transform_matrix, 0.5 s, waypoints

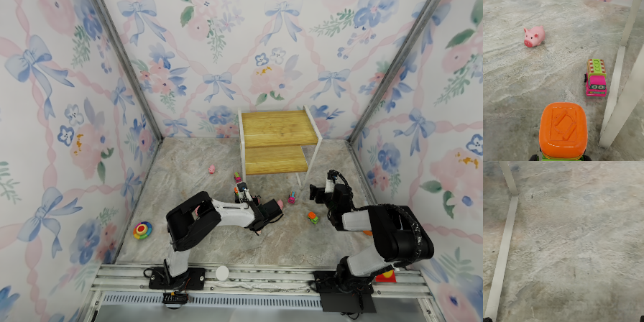R 377 -298 62, 89 4 -45, 3 -100 -3, 93. L 308 83 87, 83 38 -40, 42 -91 2, 26. Camera -127 61 869, 63 2 -78, 2 -100 -1
right matrix: 0.453 0.028 0.891 0.377 -0.011 -0.999 0.038 -0.298 0.892 -0.027 -0.452 0.062; gripper: 0.093
left matrix: 0.358 0.418 0.835 0.308 0.181 -0.908 0.378 0.083 0.916 0.016 -0.401 0.087; gripper: 0.026

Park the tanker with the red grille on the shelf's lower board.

right matrix: 0.452 0.028 0.892 0.377 -0.011 -0.999 0.038 -0.298 0.892 -0.027 -0.451 0.062
left matrix: 0.350 0.043 0.936 0.315 0.021 -0.999 0.038 -0.022 0.937 0.007 -0.351 0.204; gripper: 0.022
